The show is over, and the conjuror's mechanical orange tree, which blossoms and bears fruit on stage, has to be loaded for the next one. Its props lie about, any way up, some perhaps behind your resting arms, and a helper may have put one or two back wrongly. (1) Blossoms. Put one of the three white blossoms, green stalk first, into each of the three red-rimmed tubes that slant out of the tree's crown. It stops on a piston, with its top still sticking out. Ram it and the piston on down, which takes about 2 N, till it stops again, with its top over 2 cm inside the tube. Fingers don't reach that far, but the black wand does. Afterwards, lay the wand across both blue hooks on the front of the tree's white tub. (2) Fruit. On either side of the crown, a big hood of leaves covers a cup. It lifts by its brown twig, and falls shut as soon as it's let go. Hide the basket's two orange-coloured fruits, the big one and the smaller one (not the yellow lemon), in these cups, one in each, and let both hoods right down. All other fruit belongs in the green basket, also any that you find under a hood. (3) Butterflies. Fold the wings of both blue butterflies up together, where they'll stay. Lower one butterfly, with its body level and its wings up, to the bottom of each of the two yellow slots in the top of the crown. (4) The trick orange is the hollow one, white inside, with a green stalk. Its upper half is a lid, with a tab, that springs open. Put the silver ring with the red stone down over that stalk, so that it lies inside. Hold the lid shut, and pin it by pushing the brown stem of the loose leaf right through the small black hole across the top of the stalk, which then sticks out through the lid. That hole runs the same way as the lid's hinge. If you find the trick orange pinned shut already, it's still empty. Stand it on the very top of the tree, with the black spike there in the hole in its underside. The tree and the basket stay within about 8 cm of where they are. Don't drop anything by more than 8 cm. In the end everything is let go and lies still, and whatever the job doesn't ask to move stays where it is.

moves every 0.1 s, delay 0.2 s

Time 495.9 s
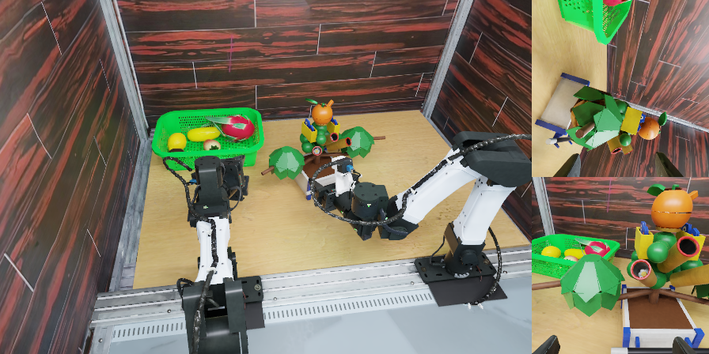C543 R538663423458507591591499542080 L486660428535525590488406531059

L500498501
L500498501
hold
hold
hold
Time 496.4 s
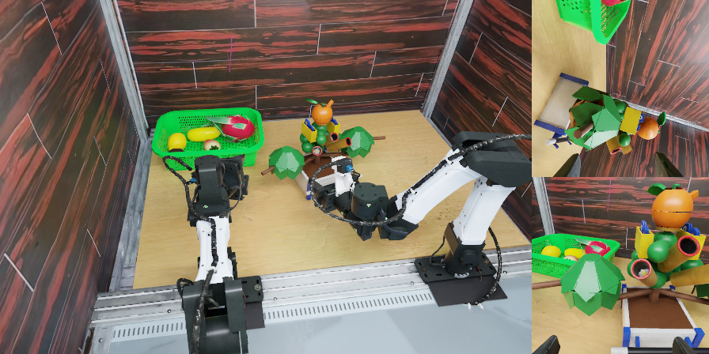C543 R538663423458507591591499542080 L486659428535525590489406531059

hold
hold
hold
hold
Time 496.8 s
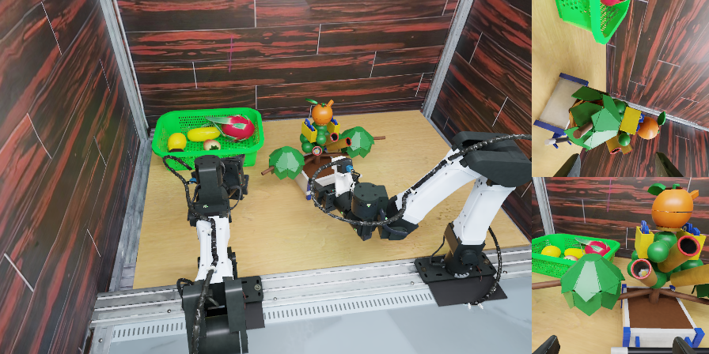C543 R538663423458507591591499542080 L486659428535525590489405531059

hold
hold
hold
hold
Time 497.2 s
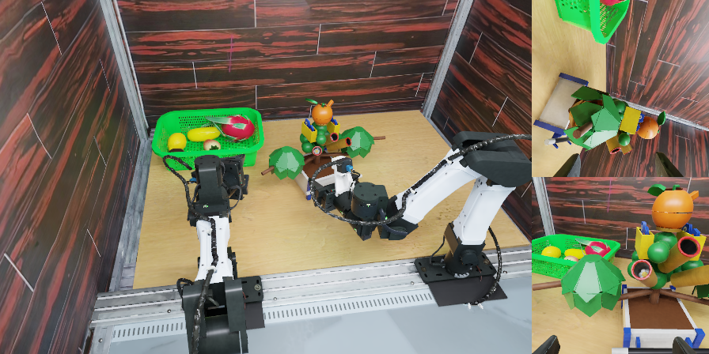C543 R538663423458507591591499542080 L486659428535525590489405531059

hold
hold
hold
hold
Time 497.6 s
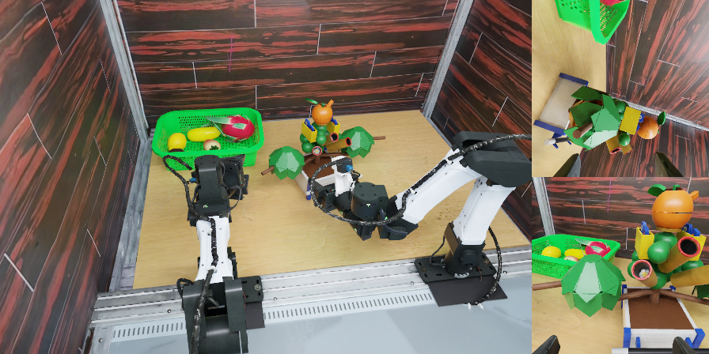C543 R538663423458507591591499542080 L486659428535525590489405531059

done
